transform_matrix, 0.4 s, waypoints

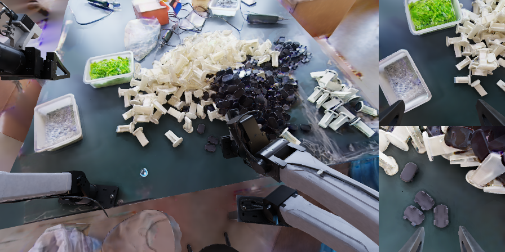R 211 -173 66, 53 23 -82, 30 -95 -7, 47. L 278 356 308, 48 0 -88, 2 -100 1, 92. Camera -44 -80 628, 48 8 -87, 8 -100 -5
right matrix: 0.795 0.298 0.529 0.211 0.205 -0.952 0.227 -0.173 0.571 -0.072 -0.818 0.066; gripper: 0.047
left matrix: 0.877 0.019 0.481 0.278 0.022 -1.000 0.000 0.356 0.480 0.011 -0.877 0.308; gripper: 0.092

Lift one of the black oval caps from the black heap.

right matrix: 0.803 0.314 0.507 0.213 0.231 -0.948 0.221 -0.165 0.550 -0.060 -0.833 0.058; gripper: 0.046
